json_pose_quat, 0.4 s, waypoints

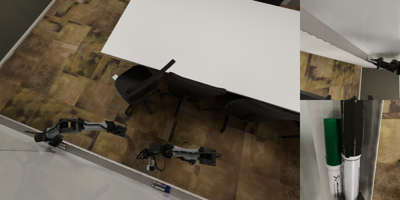R 272 -689 20, 29 -6 -96, -96 1 -29, 13. L 141 -9 168, 61 -68 -41, 11 -44 89, 37. Camera 92 55 1305, -33 -12 -94, -34 94 0
{"right": {"position": [0.272, -0.689, 0.020], "rotation": [0.081, -0.693, 0.706, -0.124], "gripper": 0.013}, "left": {"position": [0.141, -0.009, 0.168], "rotation": [0.483, 0.811, 0.216, 0.250], "gripper": 0.037}}

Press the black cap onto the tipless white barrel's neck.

{"right": {"position": [0.268, -0.690, 0.016], "rotation": [0.076, -0.693, 0.707, -0.120], "gripper": 0.000}, "left": {"rotation": [0.485, 0.809, 0.219, 0.251], "gripper": 0.038}}
